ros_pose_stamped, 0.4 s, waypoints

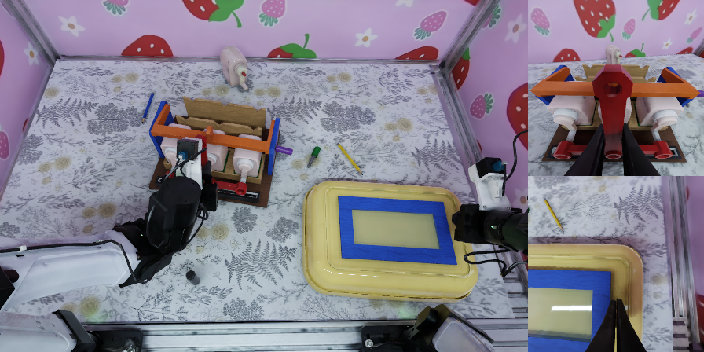R 219 -406 103, 47 3 -88, -6 -100 -6, 0. L 333 103 110, 92 -16 -36, -17 -98 0, 20. Camera 0 -3 696, 47 -3 -88, -2 -100 3
right_pose: {position: {x: 0.2187, y: -0.4055, z: 0.1026}, orientation: {x: -0.969, y: 0.037, z: -0.244, w: 0.024}}
right_gripper: {position: 0.0000}
left_pose: {position: {x: 0.3331, y: 0.1034, z: 0.1101}, orientation: {x: 0.821, y: -0.073, z: 0.564, w: 0.048}}
left_gripper: {position: 0.0199}

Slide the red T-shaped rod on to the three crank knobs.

right_pose: {position: {x: 0.2186, y: -0.4058, z: 0.1024}, orientation: {x: -0.969, y: 0.037, z: -0.244, w: 0.023}}
left_pose: {position: {x: 0.3384, y: 0.1016, z: 0.1083}, orientation: {x: 0.821, y: -0.077, z: 0.563, w: 0.050}}
left_gripper: {position: 0.0000}
